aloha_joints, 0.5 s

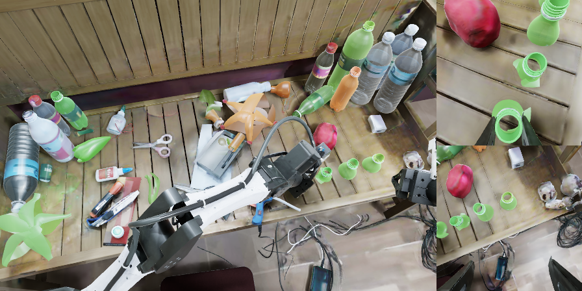R joints -19 81 69 -45 -8 -12, 350 -406 179, 56 -4 -83, -8 -100 0, 79. L joints -51 145 121 -25 1 0, 409 -187 40, 42 -51 -76, -78 -63 -1, 26. Camera 52 13 797, 49 5 -87, 11 -99 0
[-0.887, 2.531, 2.110, -0.444, 0.010, 0.007, 0.28, -0.338, 1.420, 1.197, -0.781, -0.138, -0.209, 0.86]

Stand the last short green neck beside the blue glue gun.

[-0.889, 2.479, 2.083, -0.470, 0.007, -0.001, 0.48, -0.338, 1.420, 1.197, -0.781, -0.138, -0.209, 0.87]
